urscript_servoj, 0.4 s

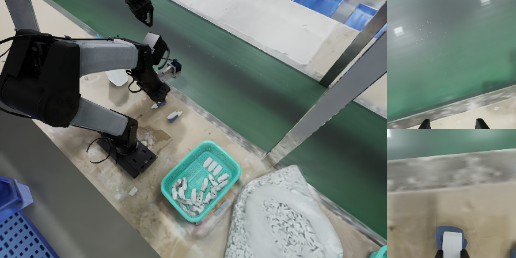R joints 16 70 32 -41 5 22, 200 -185 36, 20 -2 -98, -10 -99 0, 16. L joints -34 110 103 -71 -4 -16, 351 8 170, 23 -6 -97, -31 -95 -2, 41. Camera -54 -553 645, 34 29 -89, 65 -76 0
servoj([0.2876, 1.2232, 0.5531, -0.7180, 0.0827, 0.3791]) # right
rq_move(213) # right
servoj([-0.5948, 1.9170, 1.8058, -1.2323, -0.0762, -0.2709]) # left
rq_move(144) # left

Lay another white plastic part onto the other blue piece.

servoj([0.2876, 1.2269, 0.5516, -0.7180, 0.0787, 0.3791]) # right
rq_move(246) # right
rq_move(141) # left
